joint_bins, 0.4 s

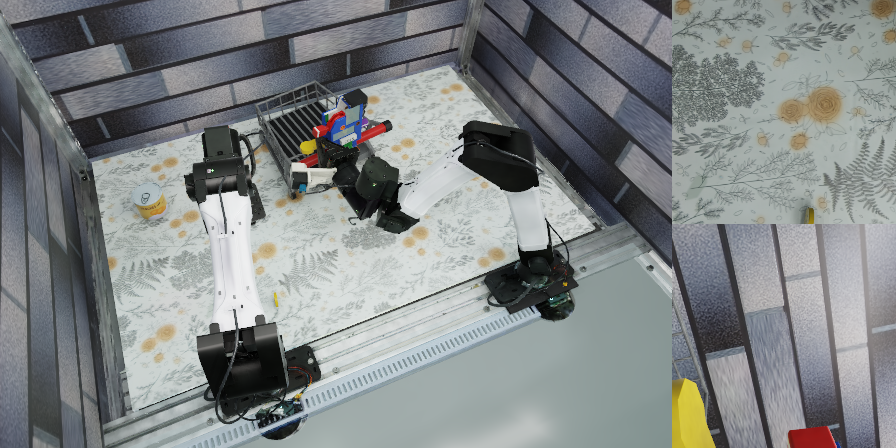R joints 58 114 57 72 48 -92, 367 47 223, 97 16 15, -13 -18 98, 0. L joints -11 62 73 -76 -4 -9, 225 273 233, 43 -1 -90, -1 -100 0, 19. Camera -344 303 955, 55 -22 -81, -38 -92 0

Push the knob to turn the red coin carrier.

129 121 135 112 136 186 0 128 128 128 129 128 128 52
